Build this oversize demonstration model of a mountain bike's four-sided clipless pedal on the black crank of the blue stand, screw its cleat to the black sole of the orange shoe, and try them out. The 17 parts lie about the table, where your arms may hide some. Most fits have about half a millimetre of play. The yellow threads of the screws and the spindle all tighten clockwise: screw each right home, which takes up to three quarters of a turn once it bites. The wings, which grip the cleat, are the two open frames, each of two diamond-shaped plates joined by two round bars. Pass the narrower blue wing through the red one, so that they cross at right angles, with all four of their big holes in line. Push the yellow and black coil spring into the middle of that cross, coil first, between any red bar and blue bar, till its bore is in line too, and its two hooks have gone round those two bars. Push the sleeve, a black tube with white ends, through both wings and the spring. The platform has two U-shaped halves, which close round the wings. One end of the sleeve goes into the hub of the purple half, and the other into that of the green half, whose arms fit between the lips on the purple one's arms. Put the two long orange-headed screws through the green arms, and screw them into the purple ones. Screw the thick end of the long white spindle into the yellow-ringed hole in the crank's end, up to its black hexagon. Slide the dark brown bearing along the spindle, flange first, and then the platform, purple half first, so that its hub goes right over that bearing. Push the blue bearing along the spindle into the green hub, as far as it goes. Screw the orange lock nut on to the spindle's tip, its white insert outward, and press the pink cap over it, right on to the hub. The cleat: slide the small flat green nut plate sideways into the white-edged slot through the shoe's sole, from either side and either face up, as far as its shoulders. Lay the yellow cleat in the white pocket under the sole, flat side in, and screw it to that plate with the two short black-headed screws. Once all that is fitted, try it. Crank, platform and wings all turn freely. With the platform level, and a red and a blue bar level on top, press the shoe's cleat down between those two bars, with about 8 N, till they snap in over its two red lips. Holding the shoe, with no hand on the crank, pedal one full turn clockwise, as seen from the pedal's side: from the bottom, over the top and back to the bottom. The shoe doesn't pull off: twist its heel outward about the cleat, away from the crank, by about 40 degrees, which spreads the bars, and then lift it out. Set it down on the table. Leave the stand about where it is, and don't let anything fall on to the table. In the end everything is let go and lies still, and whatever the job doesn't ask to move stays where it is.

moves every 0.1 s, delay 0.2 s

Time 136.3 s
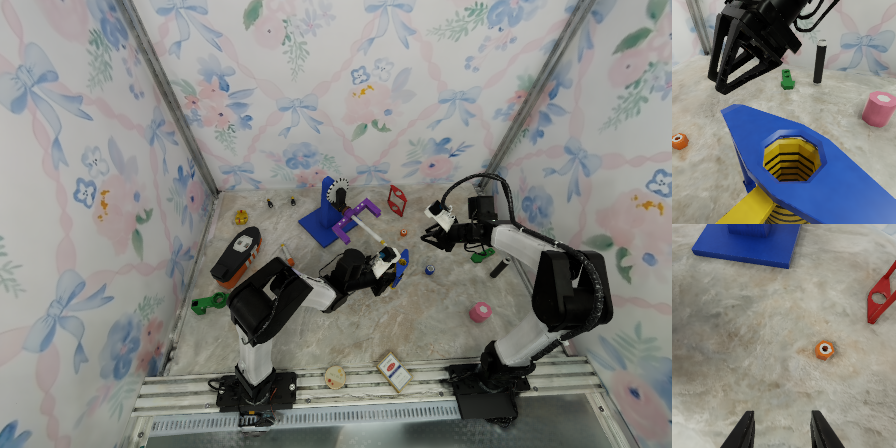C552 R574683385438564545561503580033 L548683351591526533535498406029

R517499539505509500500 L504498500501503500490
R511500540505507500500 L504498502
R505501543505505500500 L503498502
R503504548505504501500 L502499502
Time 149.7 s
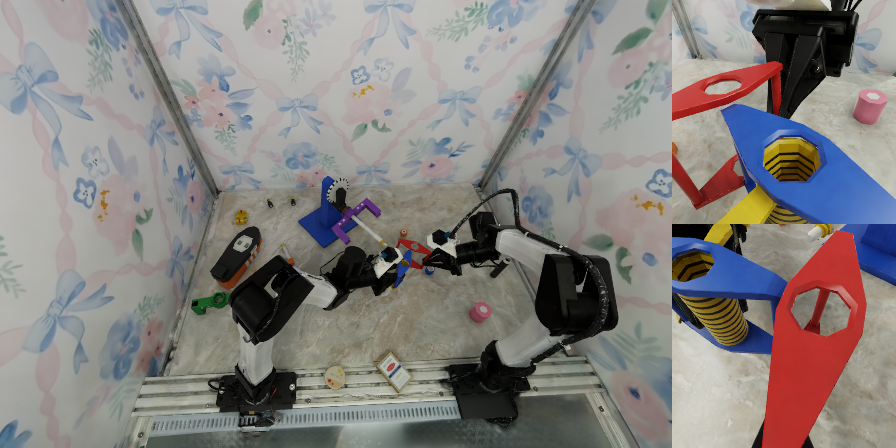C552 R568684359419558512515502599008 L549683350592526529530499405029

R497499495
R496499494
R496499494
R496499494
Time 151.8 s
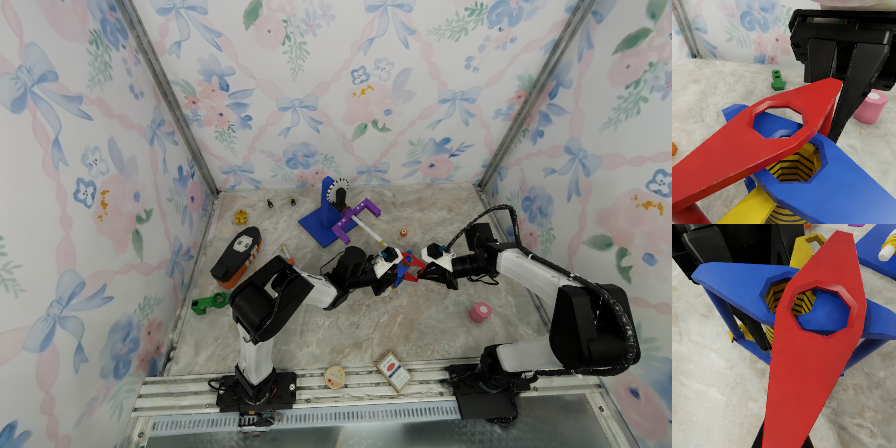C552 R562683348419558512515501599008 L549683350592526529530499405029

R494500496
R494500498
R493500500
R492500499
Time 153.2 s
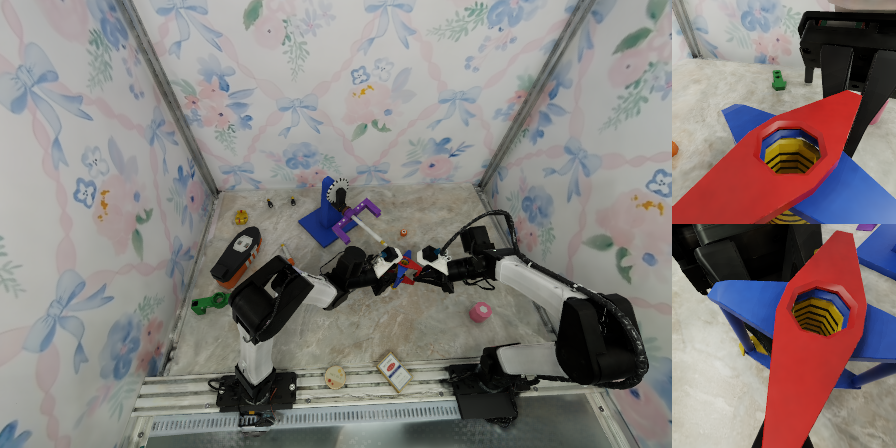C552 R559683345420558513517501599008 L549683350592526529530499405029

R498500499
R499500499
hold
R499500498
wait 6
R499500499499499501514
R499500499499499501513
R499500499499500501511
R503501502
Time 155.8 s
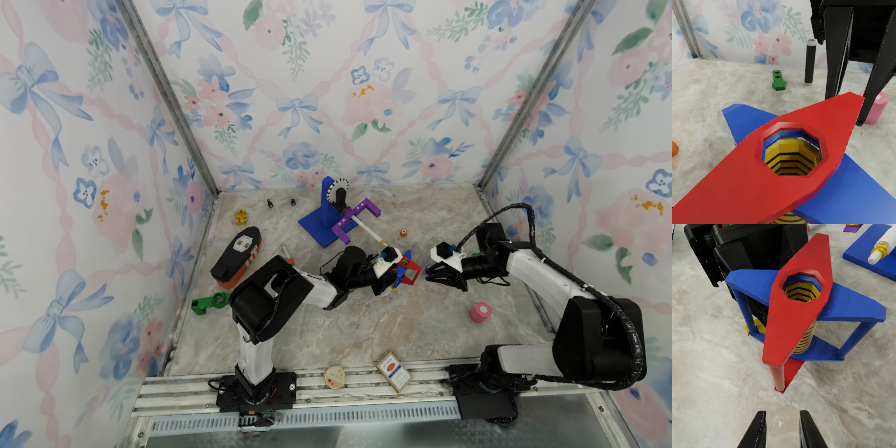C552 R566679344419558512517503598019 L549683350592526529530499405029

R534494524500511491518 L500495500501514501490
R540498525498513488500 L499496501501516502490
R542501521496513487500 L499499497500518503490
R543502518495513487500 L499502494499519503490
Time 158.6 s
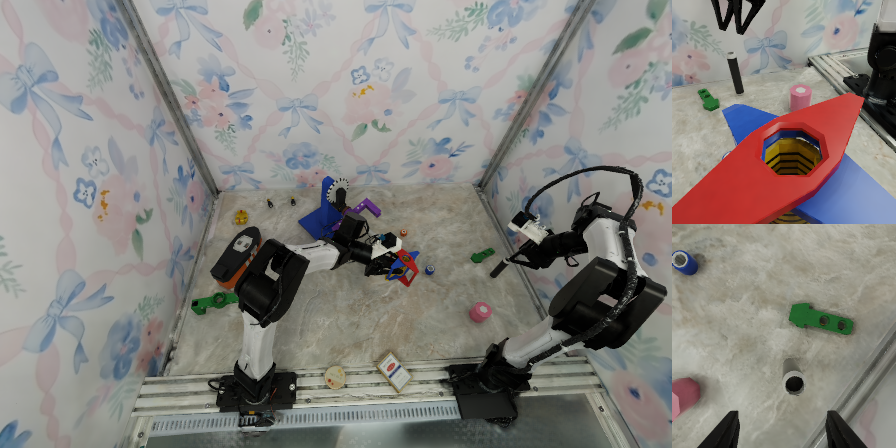C552 R635673358472589535578499563051 L548677350594527479478499402029

R511500496496503497500
R508501496496502498500
R507500497497502498500
R507500497497502498500
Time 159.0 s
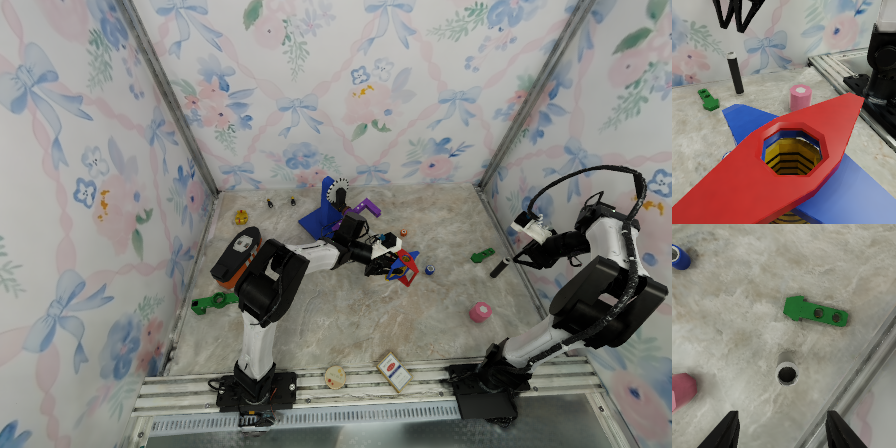C552 R637673358474590535579499562051 L548677350594527479478499402029

R508500497497502498500
R507500497497502498500
R504500498498502498500
R502500498
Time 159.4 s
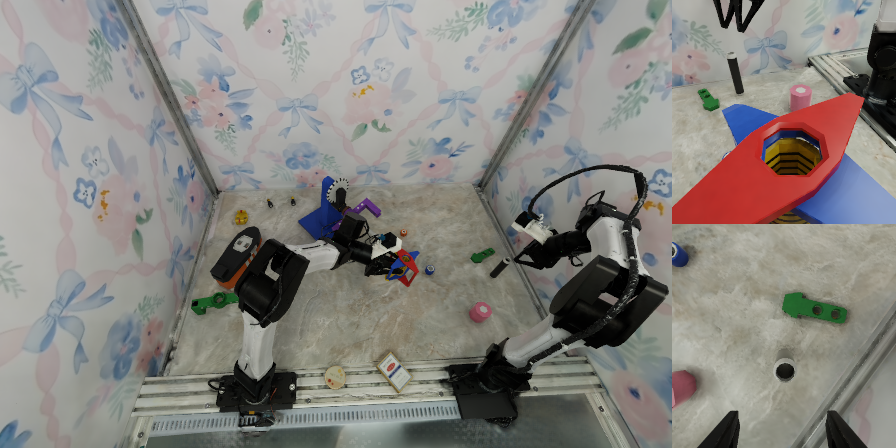C552 R638673357475591534579499561051 L548677350594527479478499402029

hold
hold
hold
hold
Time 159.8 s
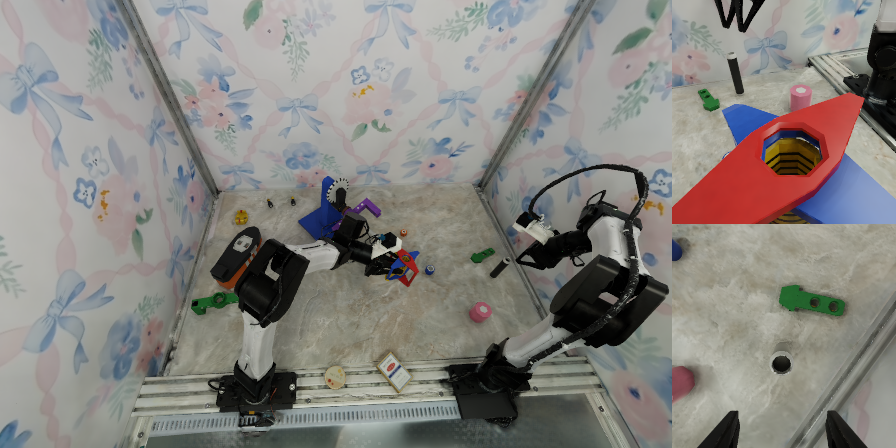C552 R639673357477592532580499560051 L548677350594527479478500402029

R496510505
R493519508
R493521508500499500500
R494521509
R496519510
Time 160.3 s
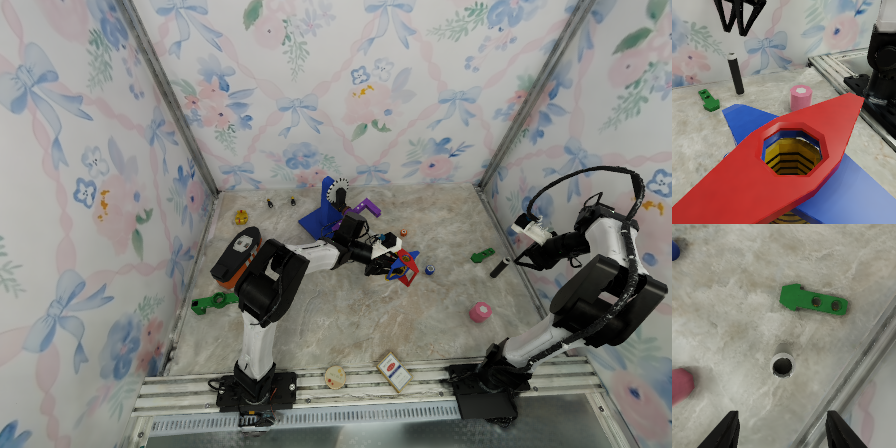C552 R638676357477592532581500559051 L548677350594527479478500402029

R496520509
R496520508
R497518508
R498516507
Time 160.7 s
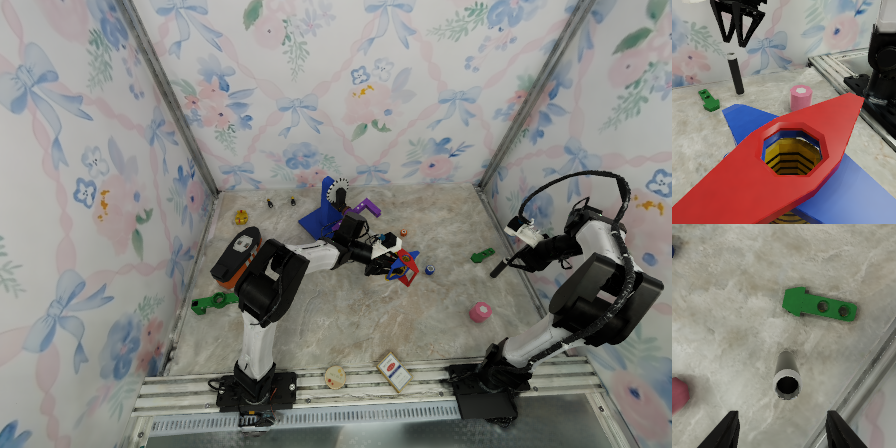C552 R637680358477592532580500560051 L548677350594527479478500402029

R498513506
R498513505
R496514505
R495515505
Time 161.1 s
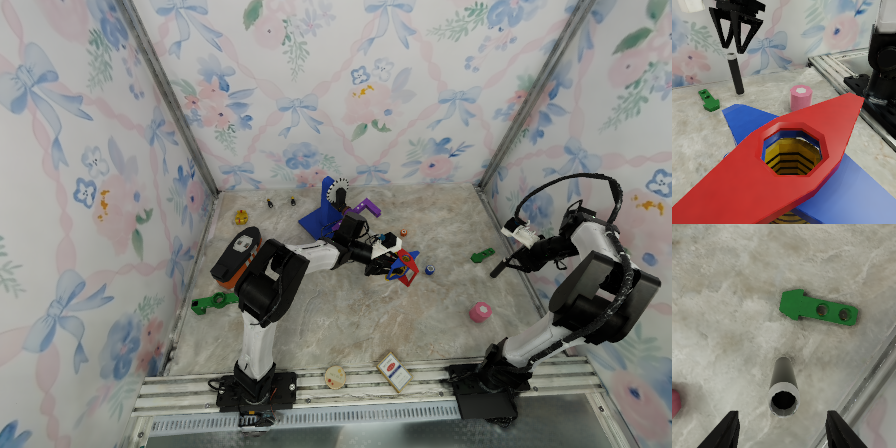C552 R637683360477592532580499559051 L548677350594527479478500402029

R496513504
R497511503
R498509502
R497508501
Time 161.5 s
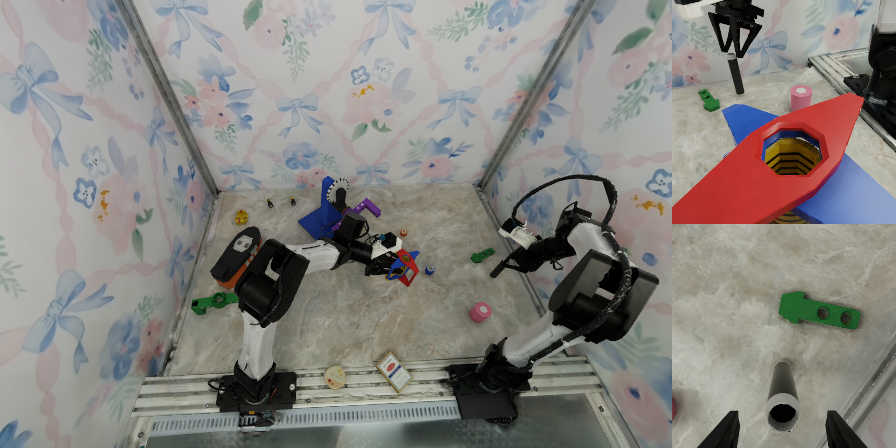C552 R636685361477592532580499559051 L548677350594527479478500402029

R497508501
R497508501
R497506501
R498504501
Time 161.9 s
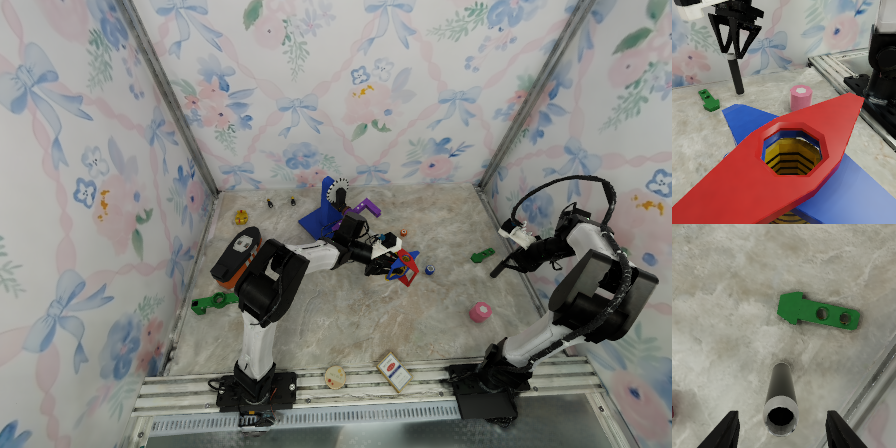C552 R636686361477592532580499560051 L548677350594527479478500402029

hold
hold
hold
hold
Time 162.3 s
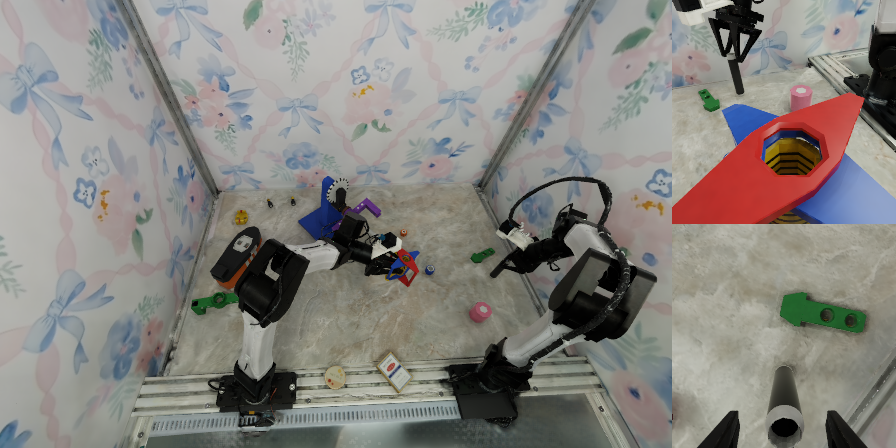C552 R635687361477592532580499560051 L548677350594527479478500402029

R500499499500500500460
R500499499500500500460
R500499499500500500466
R500499499500500500479
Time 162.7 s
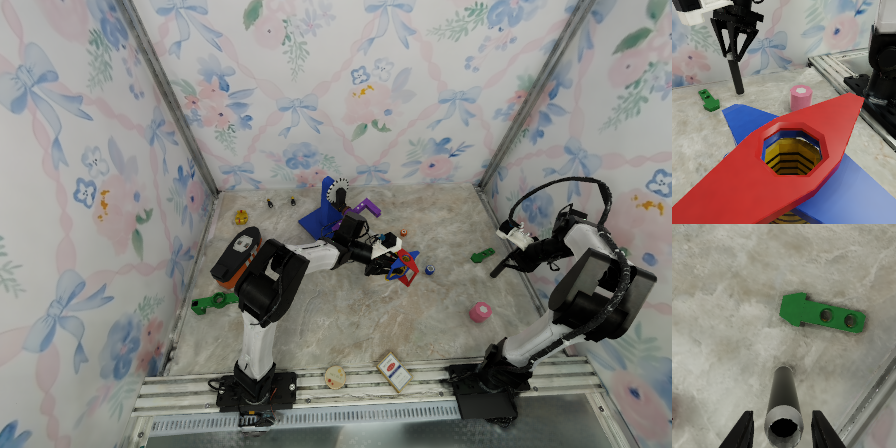C552 R635687361477592532580499560028 L548677350594527479478500402029

R500499499500500500479
R500499499500500500479
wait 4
R494479500
R487459500500499500490
R470446498499498500490
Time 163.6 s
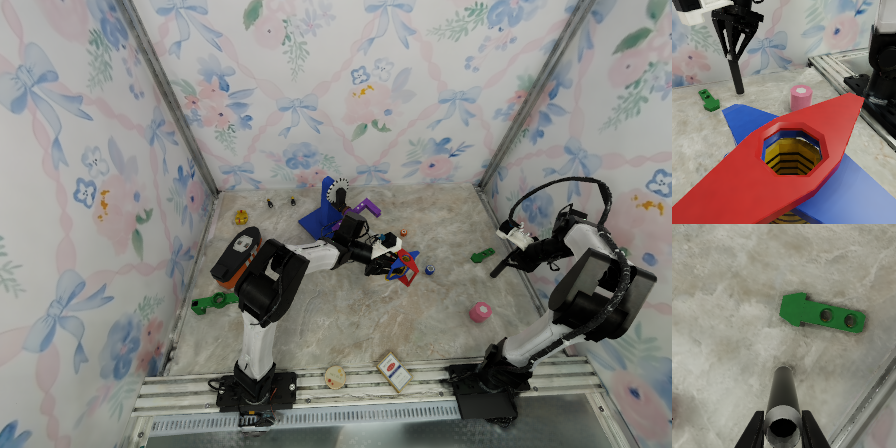C552 R635687361477592532580499560021 L548677350594527479478500402029

R456440497
R449452489499498500490
R453464484
R461471484497501501490
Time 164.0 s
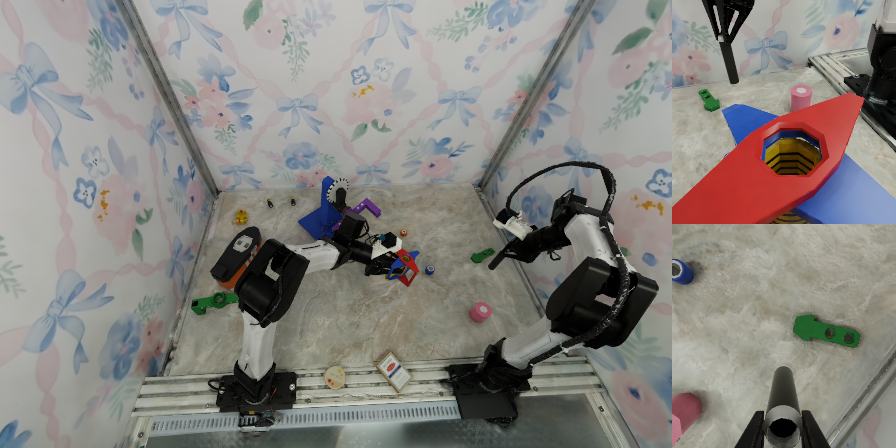C552 R626674362477592532577498563021 L548677350594527479478500402029

R476480490
R476479489
R474477487500501499490
R467472484
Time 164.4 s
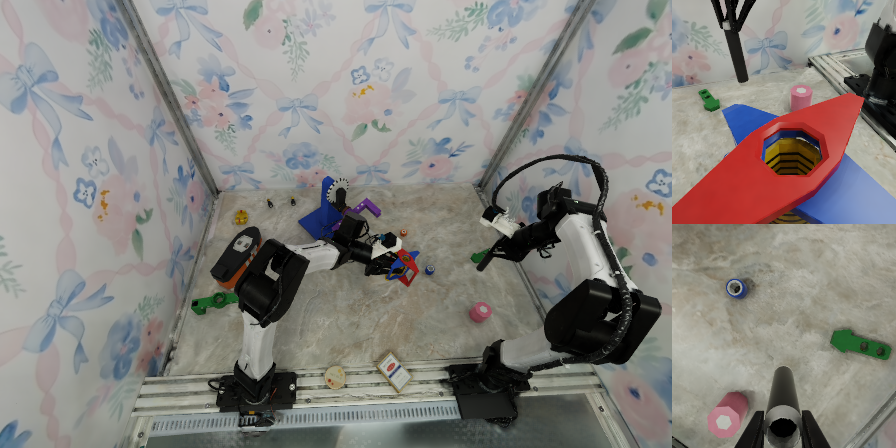C552 R614667357475593528576501565021 L548677350594527479478500402029

R464470481501499499490
R466470480
R467471480501501500490
R479479486
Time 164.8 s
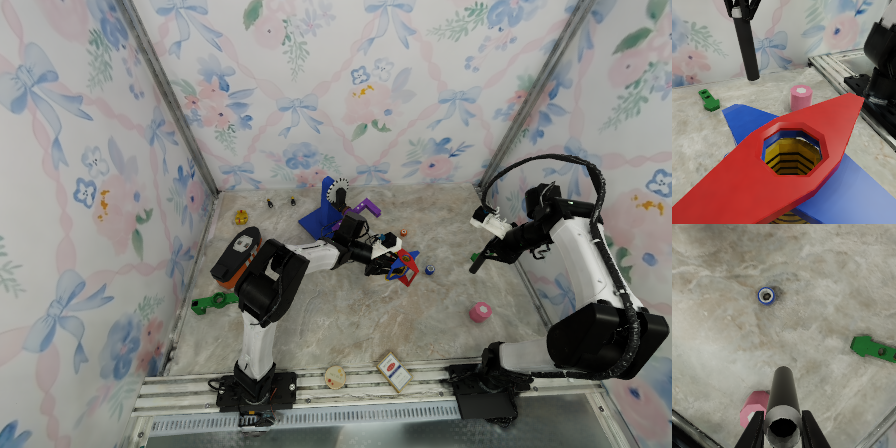C552 R603661352475593526574500568021 L548677350594527479478500402029

R473473494502502501490
R463466501502501501490
R450458509503499501490
R446458514502500502490
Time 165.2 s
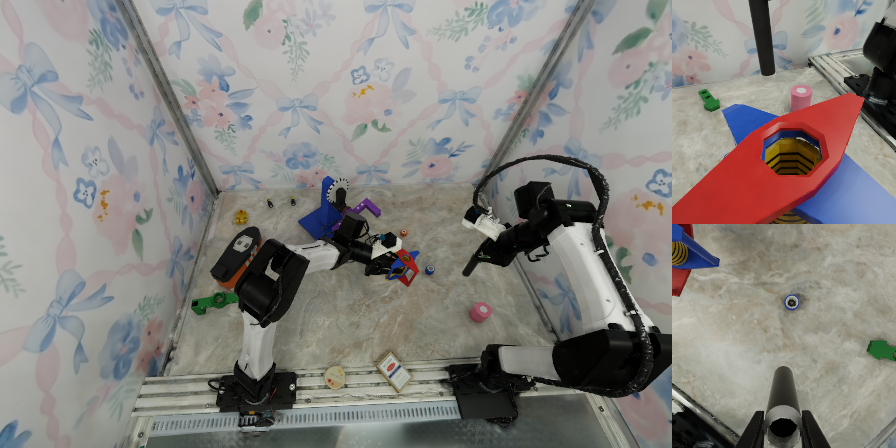C552 R593654347475593526572500569021 L548677350594527479478500402029

R454469514500504502490
R461476511499505502490
R465479507500505502490
R479483505501505502490
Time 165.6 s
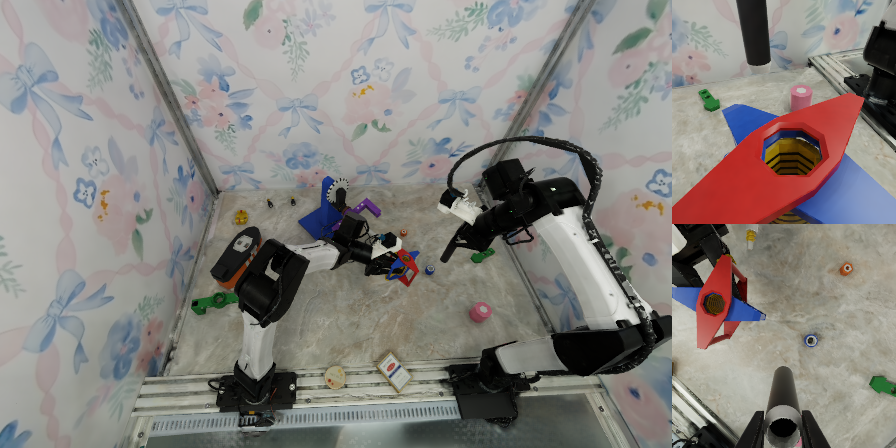C552 R575642350471592527567499574021 L548677350594527479478500402029

R476484504501504503490
R474485503501504503490
R469483504502502503490
R473485503502502502490
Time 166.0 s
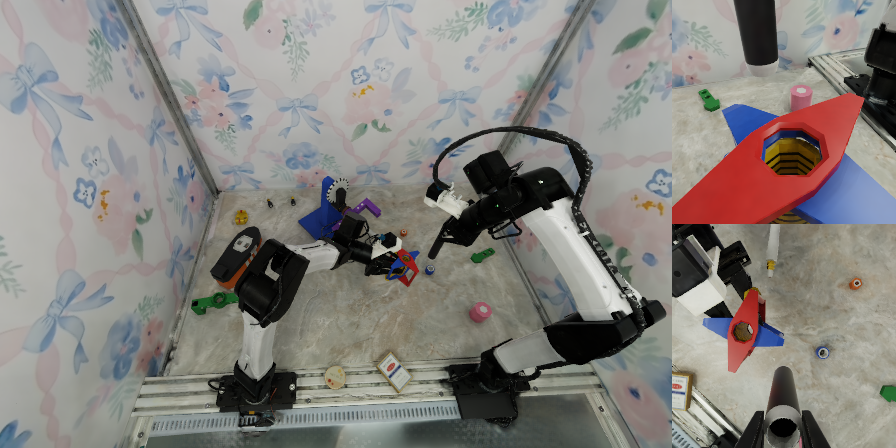C552 R566638350470592527568501573021 L548677350594527479478500402029

R480487503502503502490
R484489503502503502490
R485490502502502502490
R487491503502502502490
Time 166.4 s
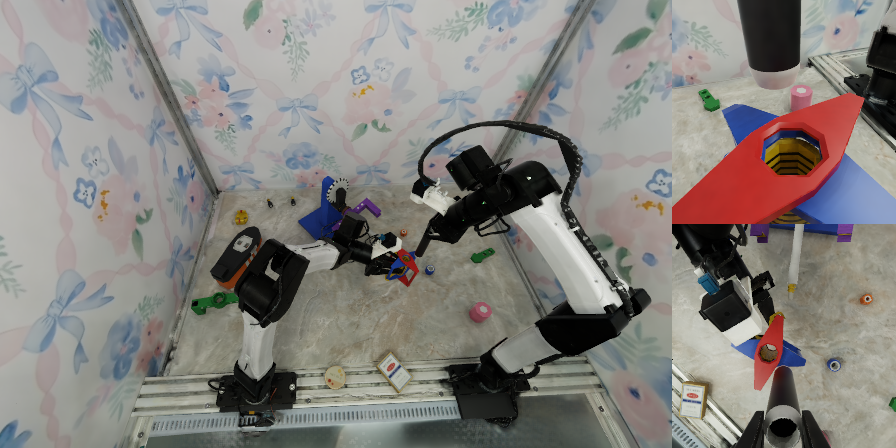C552 R557635350468591527568502574021 L548677350594527479478500402029

R488491503502502502490
R492492504502502501490
R493496504503501501490
R494500504503501501490
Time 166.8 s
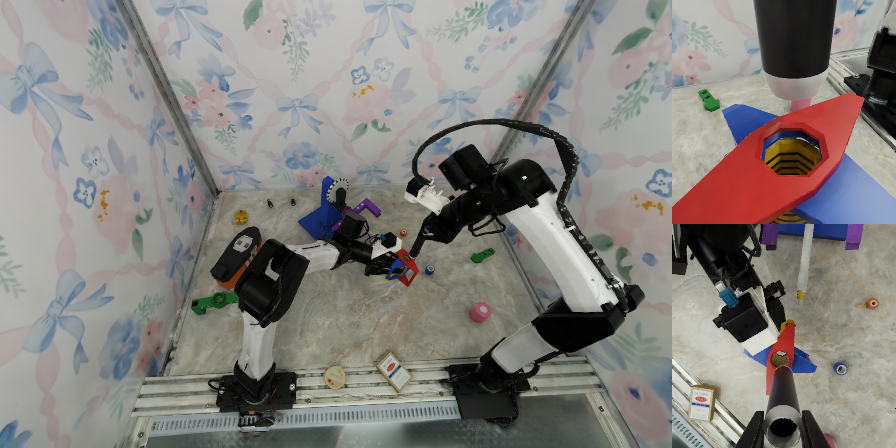C552 R553633349467591526568503573021 L548677350594527479478500402029

R493502504503501501490
R493501505503501502490
R494495506505501503490
R496492506505501503490
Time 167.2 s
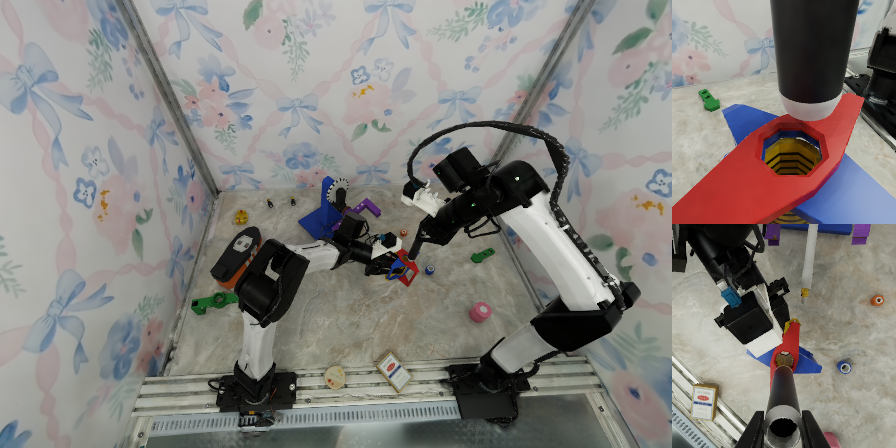C552 R552635348469592525568504573021 L548677350594527479478500402029

R497491505505501503490
R497491505505500503490
R497491505505500503490
R497492504505500503490
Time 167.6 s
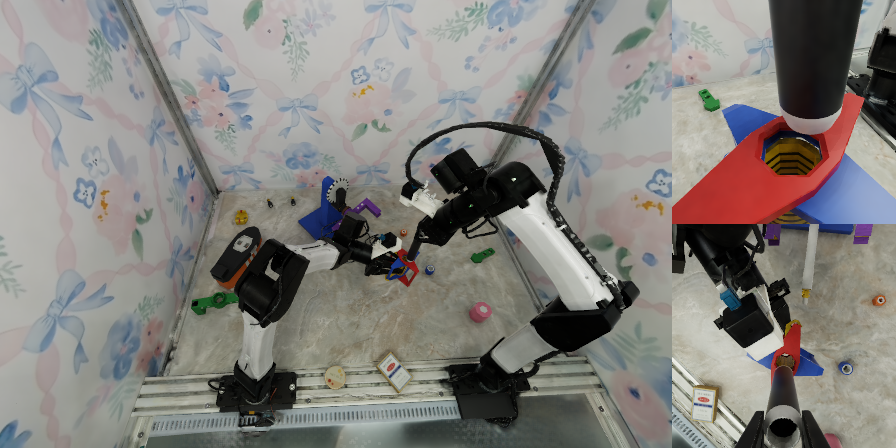C552 R552636348469592525568504573021 L548677350594527479478500402029

R498493503504500502490
R499496501
hold
hold
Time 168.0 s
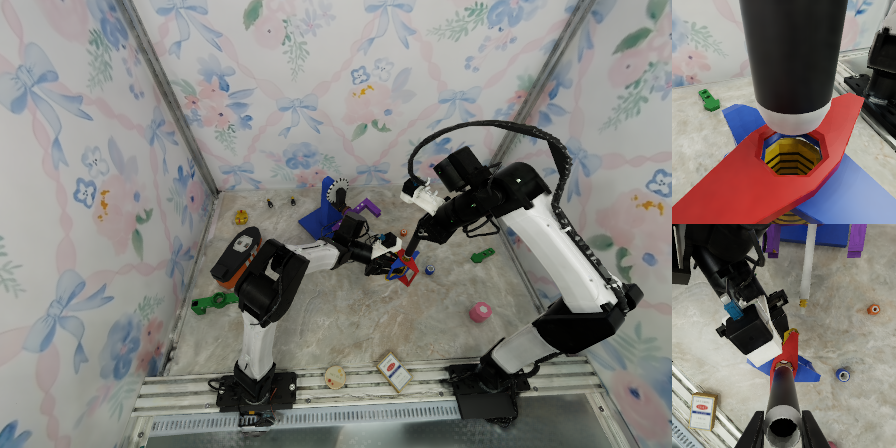C552 R551634349466590528568503573021 L548677350594527479478500402029

hold
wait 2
R500504500
R499507499
R499508499
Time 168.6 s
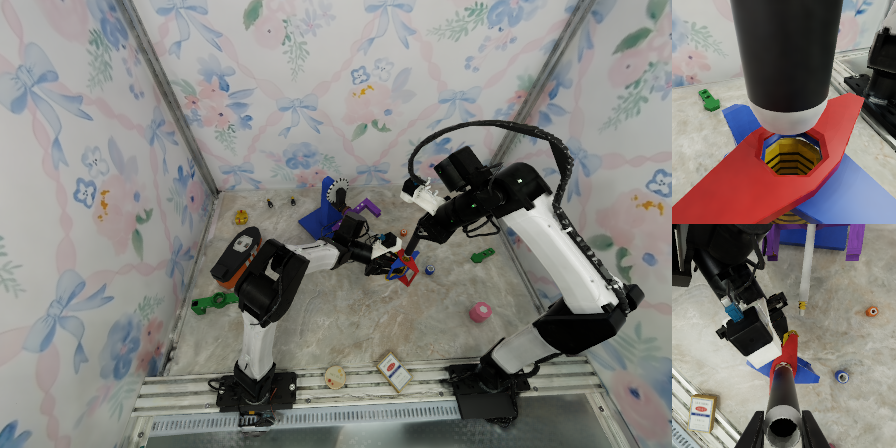C552 R551634350466589529568502573021 L548677350594527479478500402029

R499507500500500501490
R499505501
R499505501
R499505501
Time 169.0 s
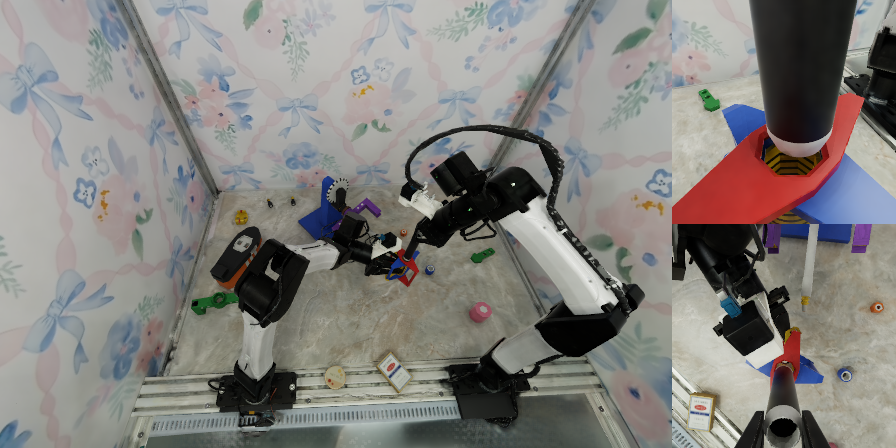C552 R551637349467590528568503573021 L548677350594527479478500402029

R499505501
R499506501
R499506501
R498506502
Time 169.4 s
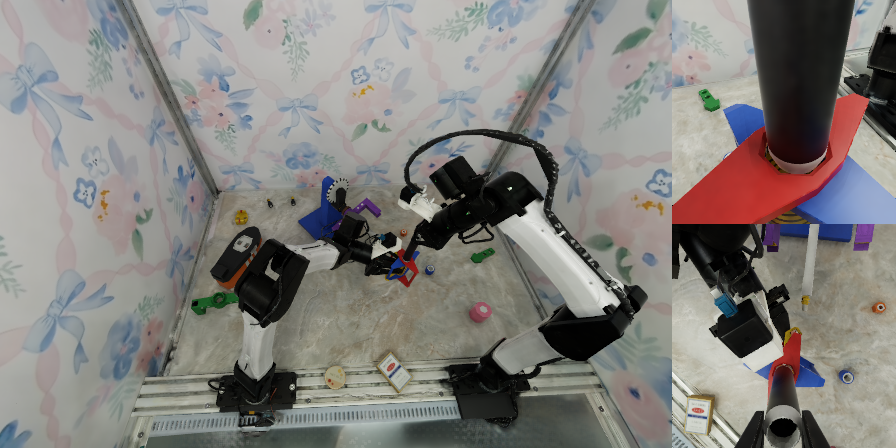C552 R551640349467590528568503573021 L548677350594527479478500402029

R499506501
R499505501
R499502500
hold
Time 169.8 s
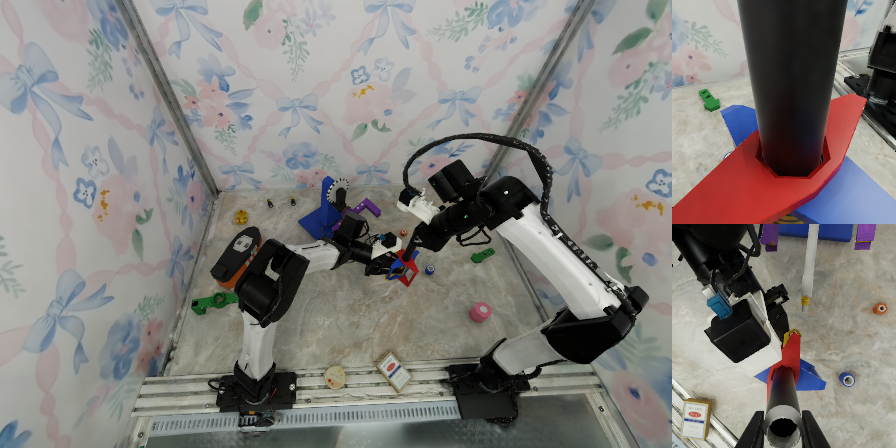C552 R551642350467590529568502573021 L548677350594527479478500402029

hold
R499508500
R499515501
R498521502
R497525502499500500490 L501498499
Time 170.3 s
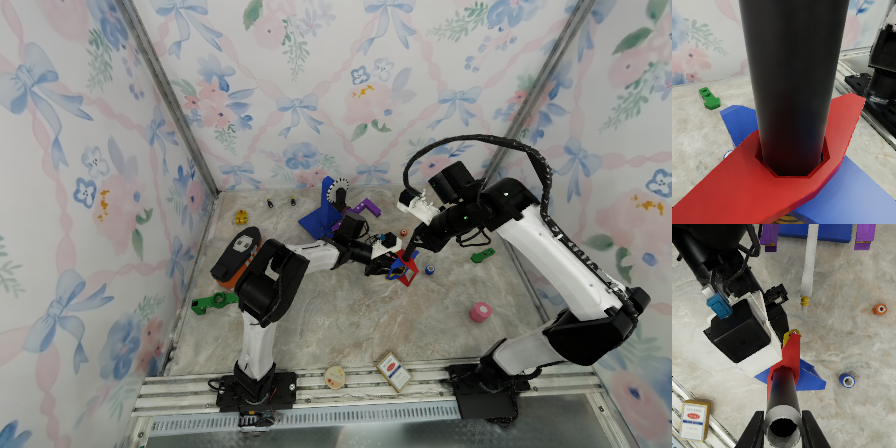C552 R551642350466589530568502573021 L548677350594528479479499402029

R497529502 L502496498501502497490
R497528502 L502496498501502498490
R498524501 L501497498
R497526502 L501494498500502497490
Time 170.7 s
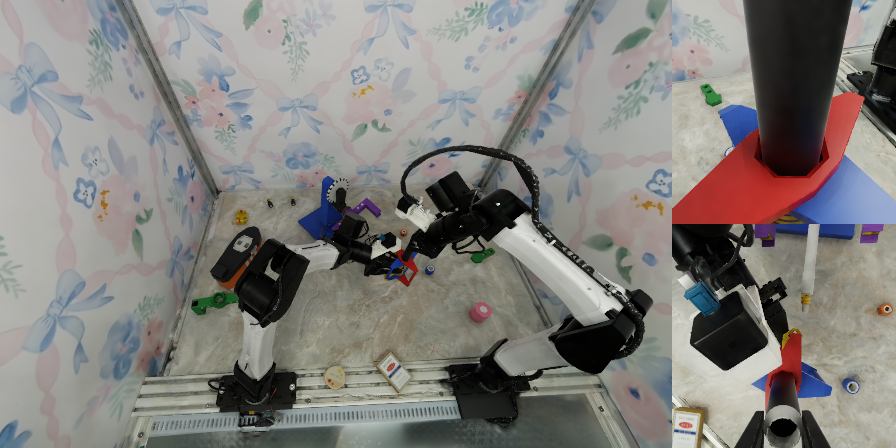C552 R550648350465589531569502573022 L548678351594529480480499402029

R497526502497499499490 L501493497499502497490
R497527502495499498490 L502492497499502497490
R499528500494499496490 L502490497500502497490
R500530499493500496490 L503489497500502497490
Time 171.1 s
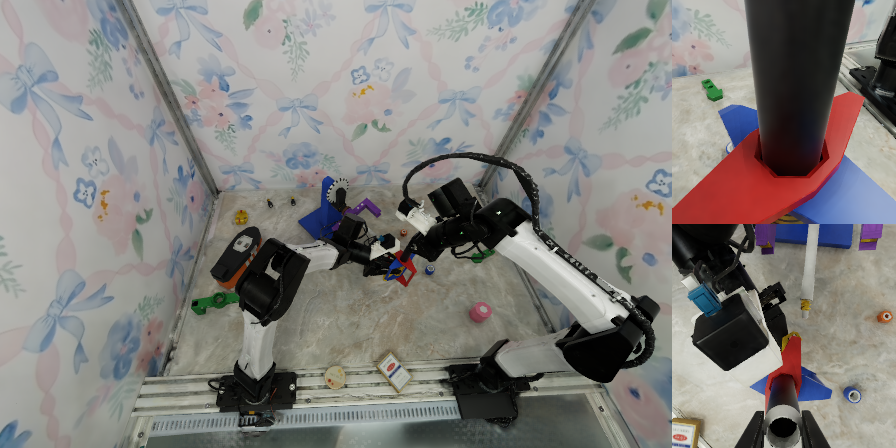C552 R550650350462586534569501573021 L547680351594530481480499402029

R500533499493500495490 L503489497500502497490
R500536498492500495490 L503490497500502497490
R501538498491499494490 L503490497501502497490
R501541497490499493490 L503490497501502497490
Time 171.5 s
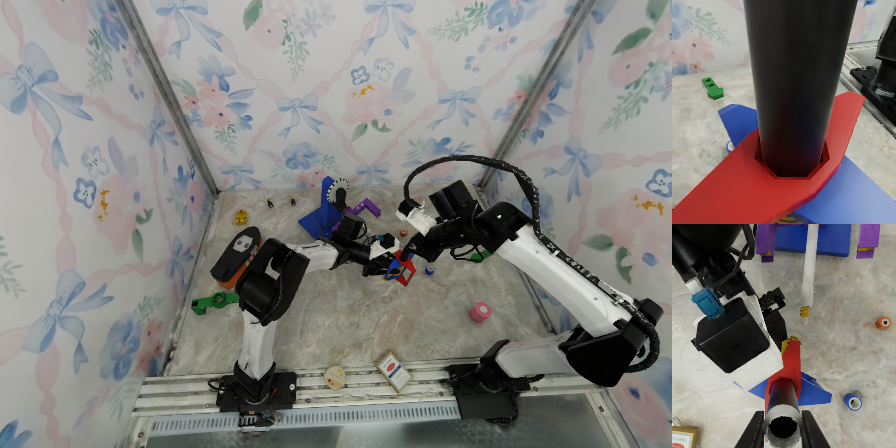C552 R549650351460584537569501572021 L547680352594530481481498402029

R501544497489499492490 L503490497502503497490
R502544496488499492490 L503490497502503497490
R502542495488499492490 L503490497502503497490
R503540495488499491490 L503490497502502497490
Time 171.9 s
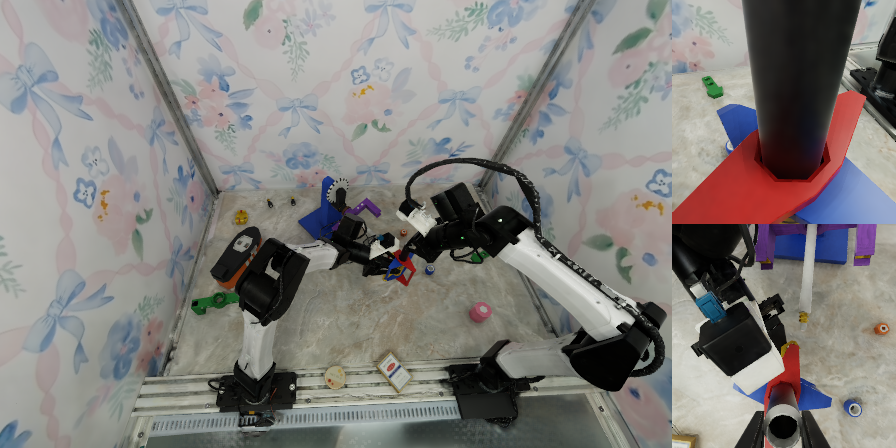C552 R549650352458582540569500572021 L547680352594530481481497402029

R503540494488499491490 L503491497502502497490
R503540494488499491490 L503491498502502497490
R503540494487499491490 L503491498502502497490
R503541494487499491490 L502492498502502497490
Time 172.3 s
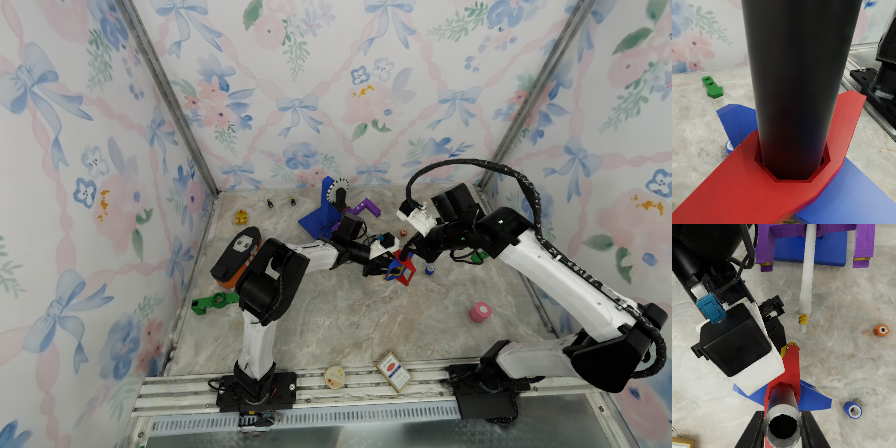C552 R549650352458581540569500572021 L547680352594530481482497402029

R503541494487499491490 L502492498503502497490
R503541494487499491490 L502492498503502497490
R503541494487499491490 L502493498503502497490
R504541493487499491490 L502493498503502497490
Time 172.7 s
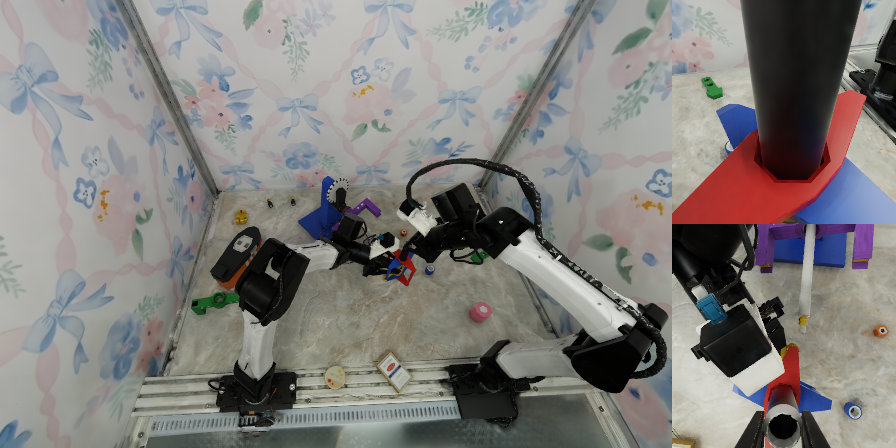C552 R549650352458581540569500572021 L547680352594530481481496402029

R504541493487498490490 L502494498502502498490
R503542493487498491490 L501494497502502498490
R503535495489498492490 L497506500
R501522496493499495490 L496515502500497505490
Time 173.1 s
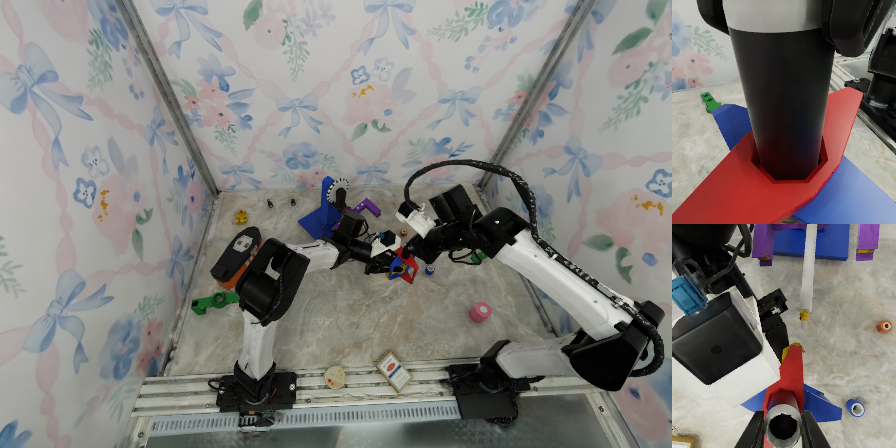C552 R549654352460584537569501572022 L549675351595524478477499403029

R502520496493499495490 L496513502502497504490
R502520496493499495490 L497513502502497504490
R502520497493499495490 L497512502501497504490
R502519497493500496490 L497511502501497504490
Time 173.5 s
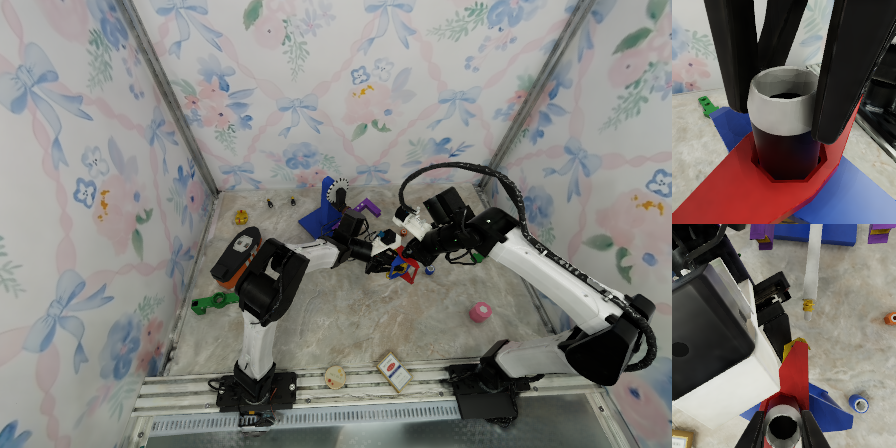C552 R549657351462586535569501573021 L549675351594524477477498403029

R502518497494500496490 L497510502501497503490
R502516497494500496490 L498508502500498503490
R503515498495500497490 L499507502
R503513498495501497490 L499505502
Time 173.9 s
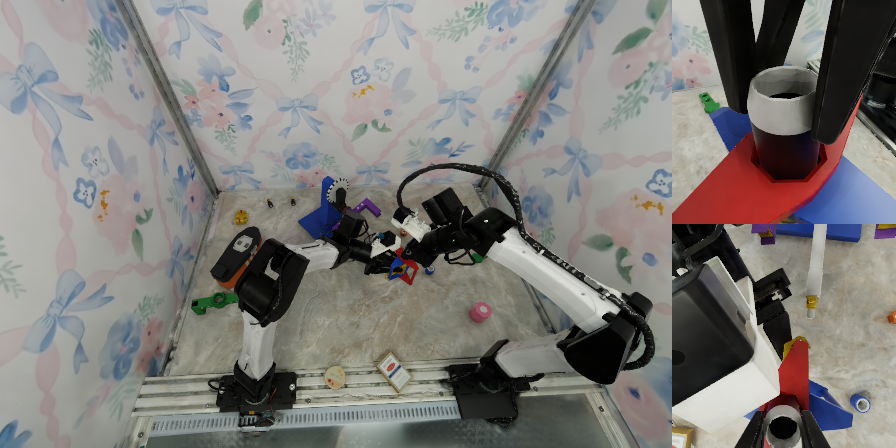C552 R549658351462587533568501573021 L548676351594526478478499402029

R503511498496501497490 L500503502
R503510498496501497490 L500502502
R503510499496501497490 L500502502
R503510499496501497490 L500502502
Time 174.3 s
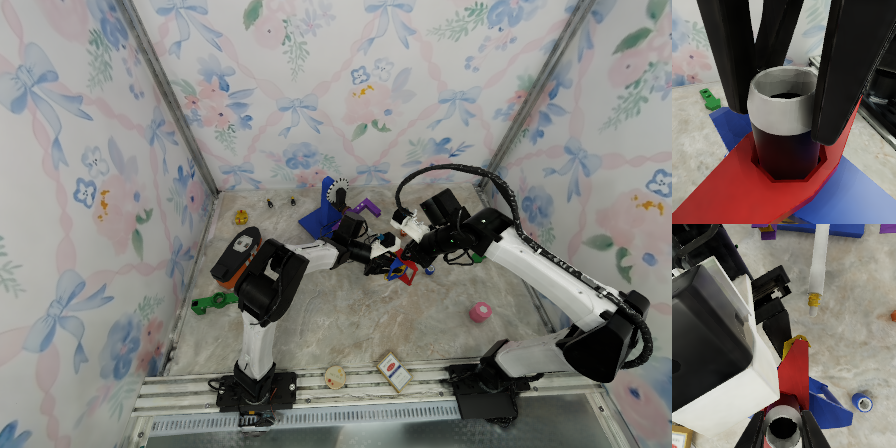C552 R549659351463587532568502573021 L548677351594527479478500402029

R503510498496501497490 L500502502
R503510498496501498490 L500501502
R503510498496501498490
R503510498496501498490
R503510498496501497490
R503509498496501498490
R503509498496501498490
R503510498496501497490
R503504498497501497490
R502498498497500497490
R502492498497500497490
R501488498497500496490
R501494497497500497490 L499504500
R500499497 L499506499
R500504497 L498508499
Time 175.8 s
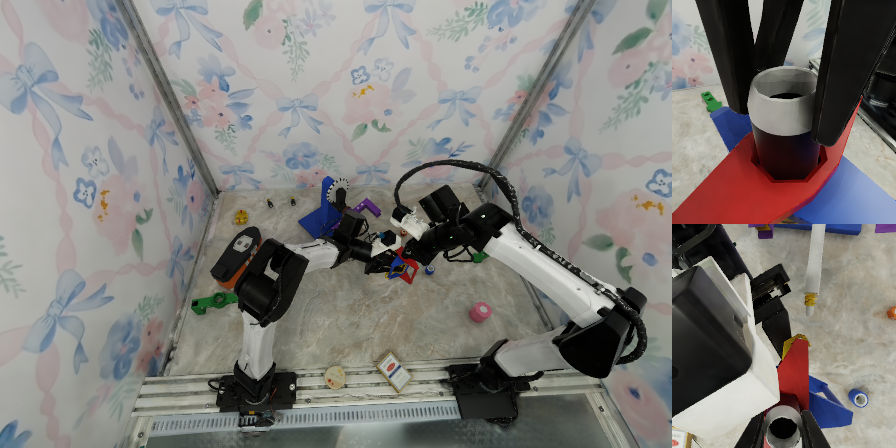C552 R549657351466589531568501573021 L548675351594526479478500402029

R500507497 L498508499
R500509497 L498508499
R500512497 L498507499
R500513497 L499505500
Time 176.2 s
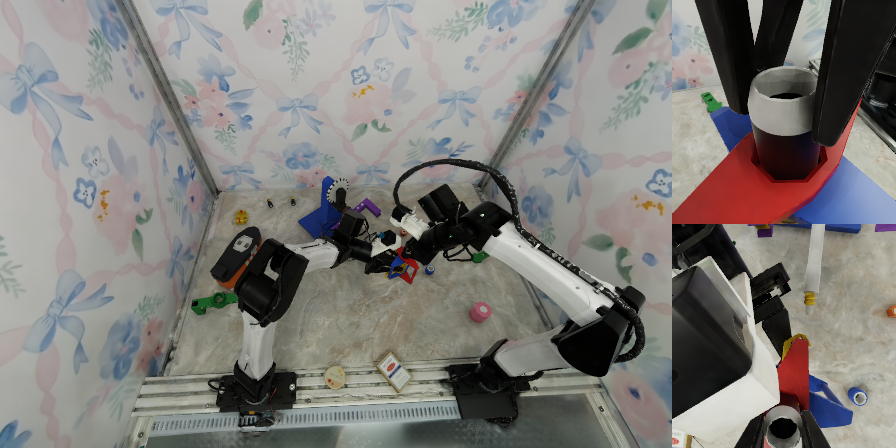C552 R549658351466589531568501573021 L548676351594526479478500402029

R500514498 L500503500
R500511498
R500509498
R500508498 L500497500
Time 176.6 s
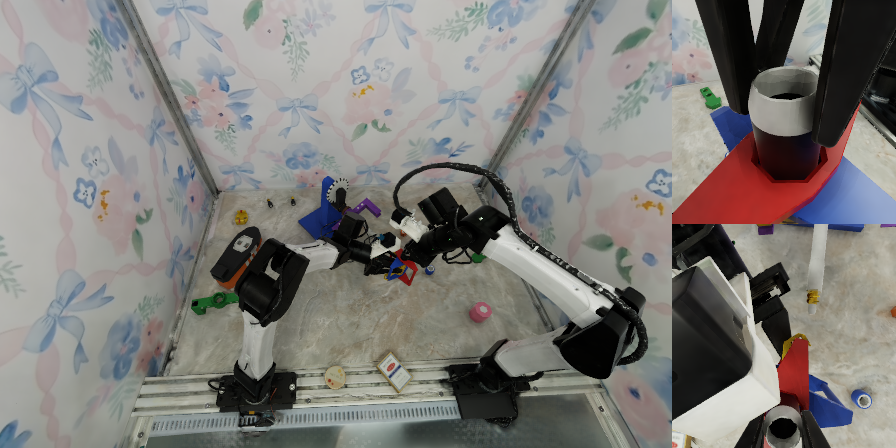C552 R549660351465588531569502573022 L548678351594528479479500402029

R500508498 L500497500
R500508498 L500497500
R500507498 L500497500
R500507498 L500497500
R500507498 L500497500
R500507498 L500497500
R500507498 L500498499
R500507498 L500498500
R501507498 L500497500
R500507498 L500498500
R501503499 L500498500
R502497500 L500498500
R502493500498500499490 L500498500
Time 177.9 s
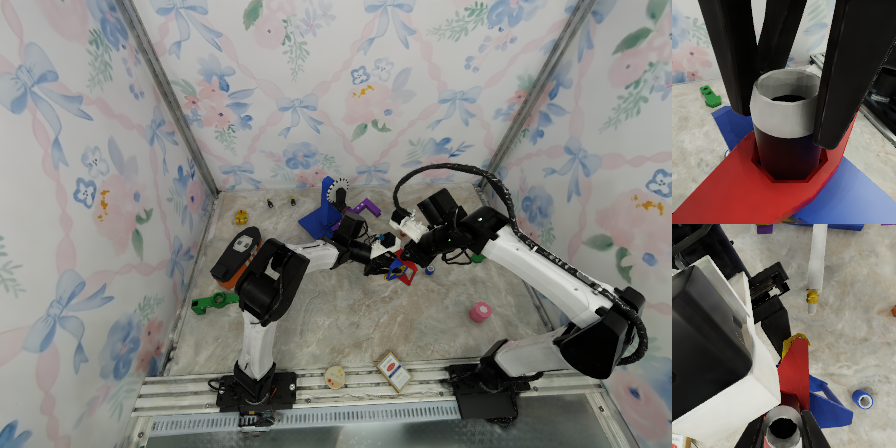C552 R549660351465588531569502572022 L548678351594528480479499402029

R502489500 L500498500
R502493500
R501497500
R501501500
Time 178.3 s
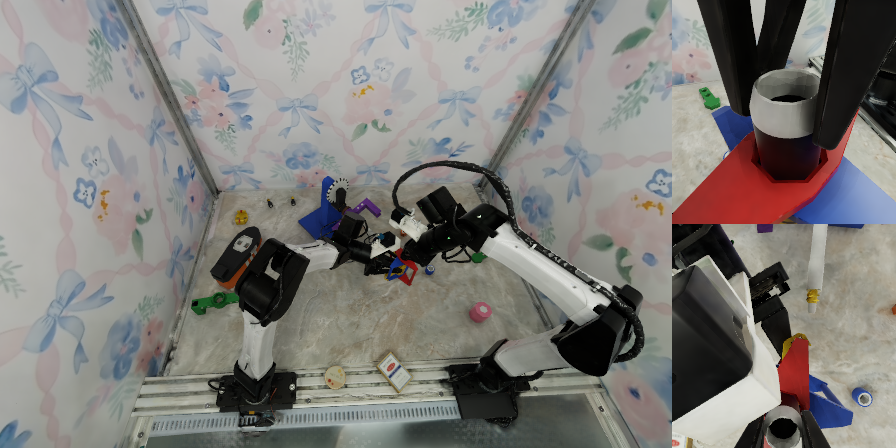C552 R549659351466589530569502572022 L548677351594527479479498402029

R501503500
R501506500
R501508500
R501510500
